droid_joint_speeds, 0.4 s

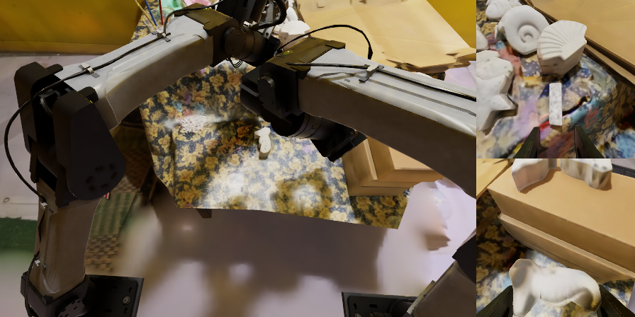R joints 42 114 95 -86 48 110, 329 -186 162, 36 -67 -64, -88 -48 0, 74. L joints -33 135 125 -31 0 0, 536 -42 161, 63 -41 -66, -55 -83 -1, 34. Camera 59 -9 551, 44 5 -90, 6 -100 -3

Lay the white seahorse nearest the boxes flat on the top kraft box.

[-0.31, -1.17, -0.96, 0.51, 0.06, -0.92, 0.26, 0.09, -0.82, -1.01, 0.14, 0.02, 0.01, 0.63]
